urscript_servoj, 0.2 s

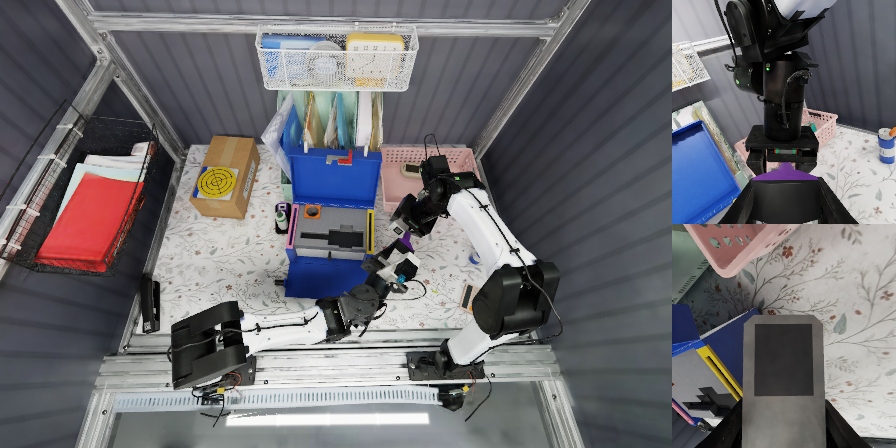R joints 7 103 89 -67 -18 43, 362 -203 143, 12 34 -93, -54 -76 -35, 50. L joints -75 107 62 48 -35 21, 243 -168 252, 79 -61 5, -57 -76 -31, 41. Camera 1 1 850, 46 -2 -89, -3 -100 1
servoj([0.1255, 1.7894, 1.5517, -1.1667, -0.3131, 0.7540]) # right
rq_move(116) # right
servoj([-1.3012, 1.8616, 1.0838, 0.8400, -0.6111, 0.3660]) # left
rq_move(140) # left

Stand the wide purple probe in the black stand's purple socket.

rq_move(230) # right
servoj([-1.3179, 1.7222, 1.2031, 0.5371, -0.6548, 0.3324]) # left
rq_move(255) # left
